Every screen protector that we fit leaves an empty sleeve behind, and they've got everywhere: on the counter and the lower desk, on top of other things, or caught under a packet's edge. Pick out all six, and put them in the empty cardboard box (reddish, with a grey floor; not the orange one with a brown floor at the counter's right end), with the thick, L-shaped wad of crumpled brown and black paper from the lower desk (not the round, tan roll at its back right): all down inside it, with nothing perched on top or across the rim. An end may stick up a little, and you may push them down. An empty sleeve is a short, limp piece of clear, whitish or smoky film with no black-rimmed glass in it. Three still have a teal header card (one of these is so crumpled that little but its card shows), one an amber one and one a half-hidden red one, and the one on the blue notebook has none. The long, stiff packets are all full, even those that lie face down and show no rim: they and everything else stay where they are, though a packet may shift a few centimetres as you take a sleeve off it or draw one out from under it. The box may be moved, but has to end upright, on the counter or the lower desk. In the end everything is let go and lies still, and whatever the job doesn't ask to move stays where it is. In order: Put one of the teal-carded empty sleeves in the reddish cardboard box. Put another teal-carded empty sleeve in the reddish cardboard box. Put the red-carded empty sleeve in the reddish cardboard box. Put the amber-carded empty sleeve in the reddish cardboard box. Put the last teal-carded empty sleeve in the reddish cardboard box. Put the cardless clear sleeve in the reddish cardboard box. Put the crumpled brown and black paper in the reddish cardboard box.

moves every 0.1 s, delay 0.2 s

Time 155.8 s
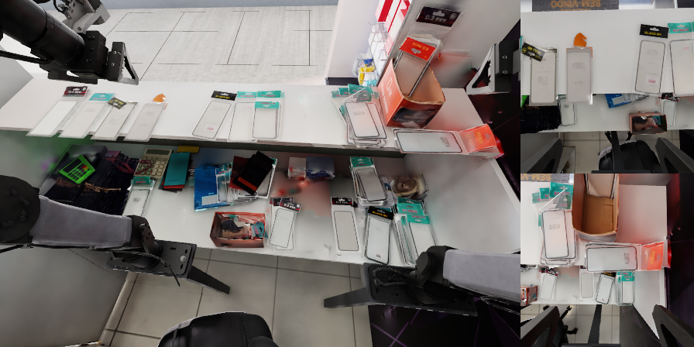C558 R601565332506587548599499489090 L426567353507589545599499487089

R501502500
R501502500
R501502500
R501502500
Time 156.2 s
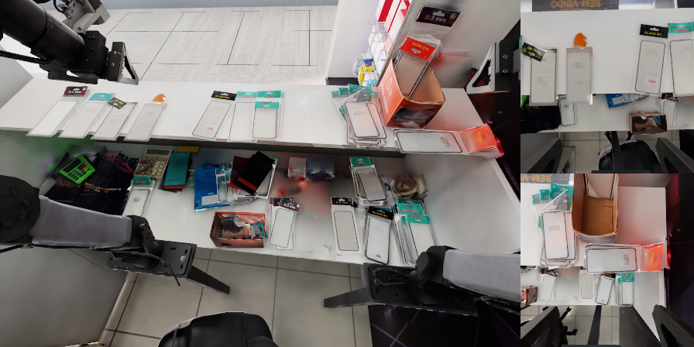C558 R601565332506587548599499489090 L426567353507589545599499487089

R501502500
R500502500
R500502500
R500502500
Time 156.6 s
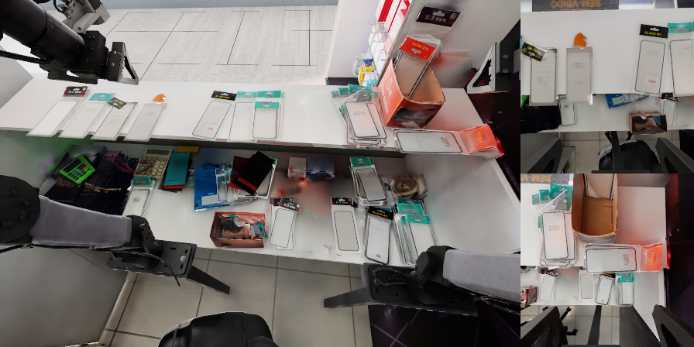C558 R602565332506587548599499489090 L426567353507589545599499487089

R500502500
R500502500
hold
hold
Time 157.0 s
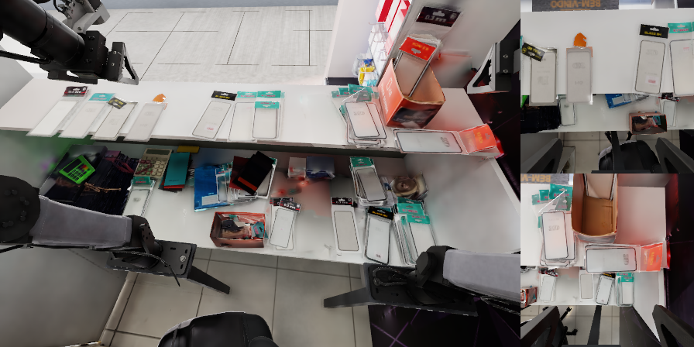C558 R602565332506587548599499489090 L426567353507589545599499487089

done
